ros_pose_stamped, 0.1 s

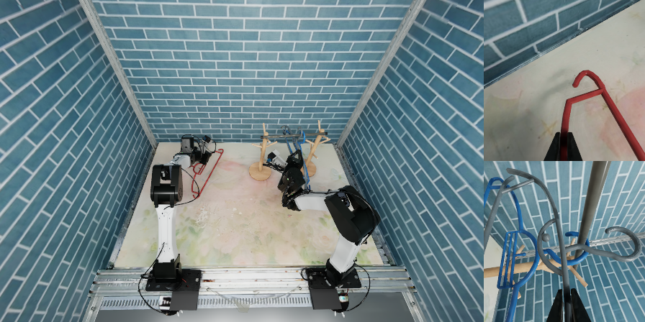R 446 -204 256, 89 -44 14, -15 -1 99, 6. L 615 223 54, 64 -50 -59, -62 -79 0, 7. Camera -124 65 892, 63 -2 -77, -2 -100 2
right_pose: {position: {x: 0.4461, y: -0.2041, z: 0.2560}, orientation: {x: 0.570, y: 0.327, z: 0.421, w: 0.625}}
right_gripper: {position: 0.0064}
left_pose: {position: {x: 0.6151, y: 0.2226, z: 0.0536}, orientation: {x: 0.843, y: -0.290, z: 0.428, w: 0.149}}
left_gripper: {position: 0.0074}

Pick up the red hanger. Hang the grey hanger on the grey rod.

right_pose: {position: {x: 0.4582, y: -0.1977, z: 0.2502}, orientation: {x: 0.564, y: 0.339, z: 0.425, w: 0.621}}
right_gripper: {position: 0.0000}
left_pose: {position: {x: 0.6150, y: 0.2225, z: 0.0536}, orientation: {x: 0.843, y: -0.290, z: 0.429, w: 0.149}}
left_gripper: {position: 0.0000}
